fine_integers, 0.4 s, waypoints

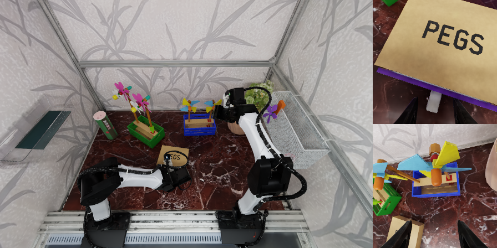R 438 -229 272, 62 27 -74, 1 -94 -34, 59. L 225 28 41, 63 7 -77, 15 -99 3, 43. Camera -134 -61 878, 65 0 -76, -1 -100 0
43850,-22854,27218,-26501,1445,-9243,5941,22502,2834,4129,-29282,-2308,-10475,4253

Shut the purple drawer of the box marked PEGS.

43809,-22855,27136,-26490,1569,-9303,5961,23702,2827,3529,-29099,-2846,-10306,4349
